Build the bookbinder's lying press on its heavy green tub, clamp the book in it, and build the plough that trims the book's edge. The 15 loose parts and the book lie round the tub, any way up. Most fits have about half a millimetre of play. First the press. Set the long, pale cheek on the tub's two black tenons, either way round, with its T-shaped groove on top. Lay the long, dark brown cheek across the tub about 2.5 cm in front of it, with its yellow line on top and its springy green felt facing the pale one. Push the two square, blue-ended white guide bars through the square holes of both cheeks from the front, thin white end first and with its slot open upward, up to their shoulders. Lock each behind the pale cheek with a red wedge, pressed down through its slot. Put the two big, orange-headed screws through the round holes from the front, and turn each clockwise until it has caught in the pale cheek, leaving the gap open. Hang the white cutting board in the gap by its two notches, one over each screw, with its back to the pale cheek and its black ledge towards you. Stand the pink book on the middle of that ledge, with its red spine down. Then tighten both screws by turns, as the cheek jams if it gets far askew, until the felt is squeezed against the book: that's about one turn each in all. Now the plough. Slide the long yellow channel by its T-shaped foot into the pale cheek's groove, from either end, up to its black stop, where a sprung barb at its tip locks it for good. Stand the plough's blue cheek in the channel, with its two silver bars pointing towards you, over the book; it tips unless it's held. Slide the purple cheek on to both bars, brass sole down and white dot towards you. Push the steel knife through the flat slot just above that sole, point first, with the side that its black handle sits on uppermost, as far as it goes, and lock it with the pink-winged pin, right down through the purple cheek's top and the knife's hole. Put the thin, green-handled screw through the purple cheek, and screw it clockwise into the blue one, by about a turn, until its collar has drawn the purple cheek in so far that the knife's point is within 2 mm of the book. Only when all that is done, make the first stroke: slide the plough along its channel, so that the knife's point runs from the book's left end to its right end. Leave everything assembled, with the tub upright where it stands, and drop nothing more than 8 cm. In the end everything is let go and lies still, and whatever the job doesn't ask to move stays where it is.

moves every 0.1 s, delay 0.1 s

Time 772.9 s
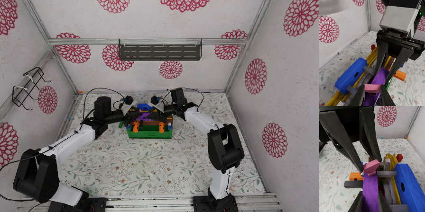C550 R481668375407536503503498600022 L475660375582532546548505412025

L498500499
L498500499
L498502499
L497505499
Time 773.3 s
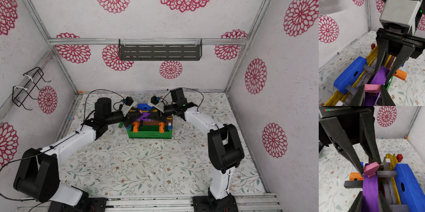C550 R481668375407536503503498600022 L474661375583531546547505412025

L497506499
L498508499499499501490
L498509499
L498511499497499501490
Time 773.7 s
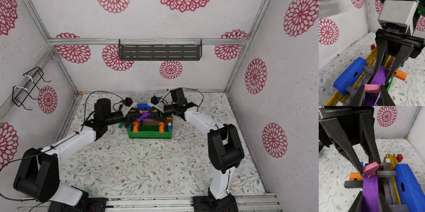C550 R481668375407536503503498600022 L474661375584529546547506412025

L498510498497499501490
L500509497496499501490
L500509497496499502490
L499509498496498502490
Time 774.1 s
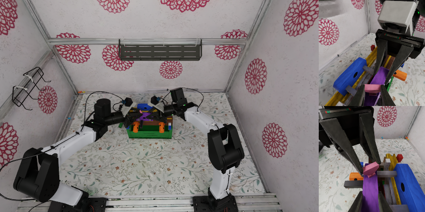C550 R481668375407536503503498600022 L474661375584529546547506412025

L498509498496498502490
L498509498496498502490
L498509498496498502490
L498509498496498502490
L498509498496498502490
L498509498496498502490
L499506499498499501490
L499502499499500500490
L499502499499500500521
L499503499499500501521
L500502499499500501519
L501493500
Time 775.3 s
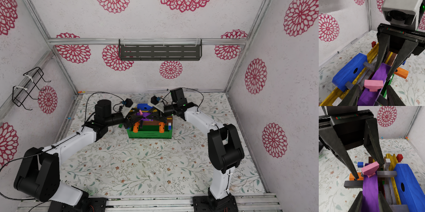C550 R481668375407536503503498600022 L474665375582532547549504413044

L502486499504502498500
L503485499504502497500
L503485499504502497500
L492481490504503498500
L481478480503504498500
L483479479503505498500
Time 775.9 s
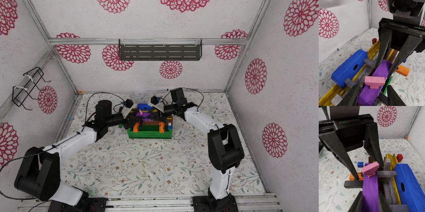C550 R481668375407536503503498600022 L473665375582533547549503413045

L474484478501500499500
L469494479499497500500
L466501480496494501500
L464504481497490500491
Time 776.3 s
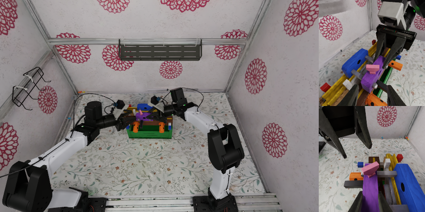C550 R481668375407536503503498600022 L464660369581531549551505414045

L464508481497488500491
L461515481496485500495
L460521488496480500500
L462526493497478500500
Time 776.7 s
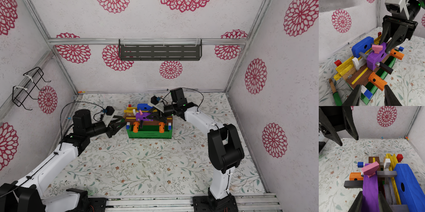C550 R481668375407536503503498600022 L453663363575533558560504420037

L469523497498480500500
L472523506498480500500
L474523511499480500500
L473529514498479501500
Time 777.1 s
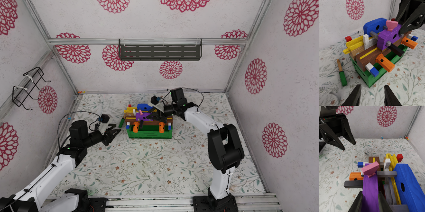C550 R481668375407536503503498600022 L445673360563538568573500432037

L478520512500484500500
L480520516501483500500
L481523519502481499500
L483525519501481499500
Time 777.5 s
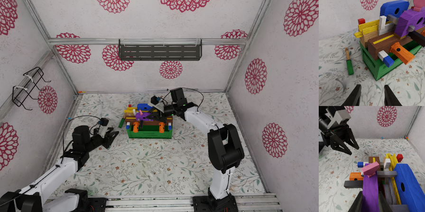C550 R481668375407536503503498600022 L439684362551542575583499444037

L483527521502480499500
L483522524505479499500
L482521526506478498500
L484516530508479498500
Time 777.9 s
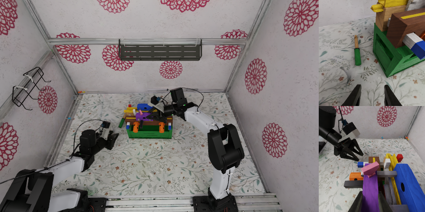C550 R481668375407536503503498600022 L435698366538547580591498458037

L488508534511481497500
L491501534513483497500
L492493530513486497500
L494488527512490497500
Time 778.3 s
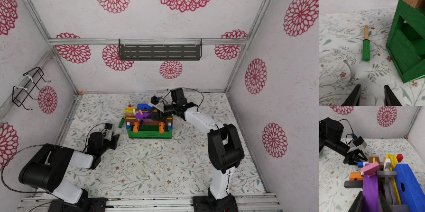C550 R481668375407536503503498600022 L433709372525549584596500472037

L496487523510493497500
L498492517507495497500
L498497513505496498500
L499498511504497498500
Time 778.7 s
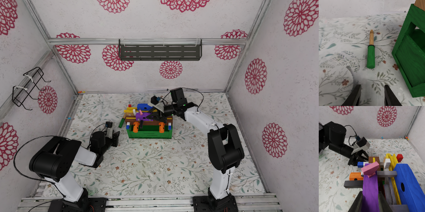C550 R481668375407536503503498600022 L432710377521544587597500476037

L499498511504497499500
L499498510503497499500
L499499510503497499500
L499498509503498499500
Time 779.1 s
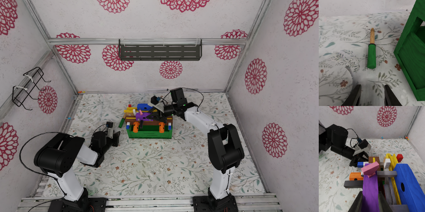C550 R481668375407536503503498600022 L432712378520544587597500477037

L499496507503498499500
L499494506503498499500
L499492506504498499500
L499493506504498499500
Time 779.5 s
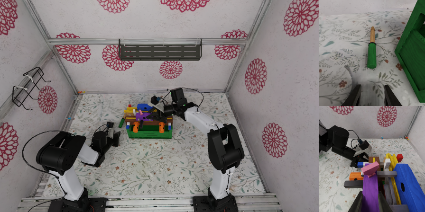C550 R481668375407536503503498600022 L432713378520545587597500477037

L499493506504498499500
L499495505503498499500
L500496504
L500498502
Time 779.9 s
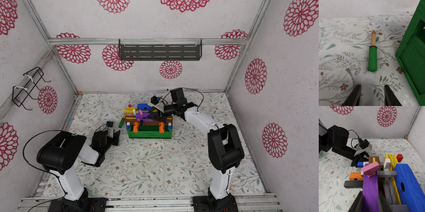C550 R481668375407536503503498600022 L432712380519542589598501478037

hold
hold
hold
hold
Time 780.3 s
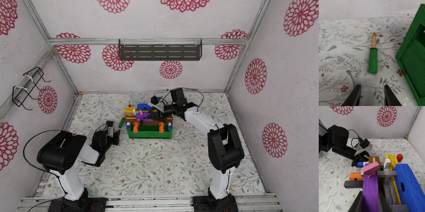C550 R481668375407536503503498600022 L432711380519541589598500479037

L501506511499502500500
L502510521500503500500
L502508520500503500500
L503507518
L504505516501503501500
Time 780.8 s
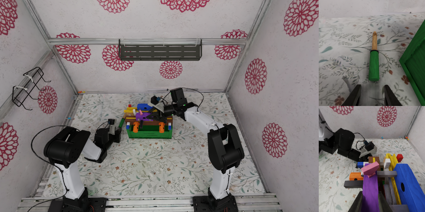C550 R481668375407536503503498600022 L433714386519542589598500479037

L504505514501503501500
L503506511
L503506509499502501500
L503506509
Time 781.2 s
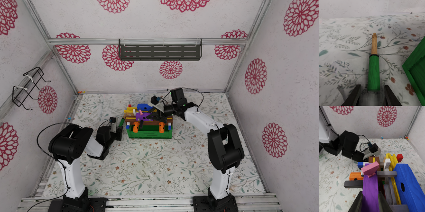C550 R481668375407536503503498600022 L434716390520542589598500479037

L502507507498502501500
L502510504497502502500
L501510502497502502500
L502507503498501501500
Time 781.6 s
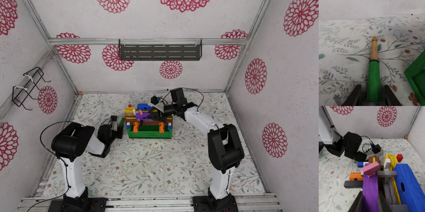C550 R481668375407536503503498600022 L434716393520541589598500479037

L502504503499500501500
L501503502
L501503501
L500504499
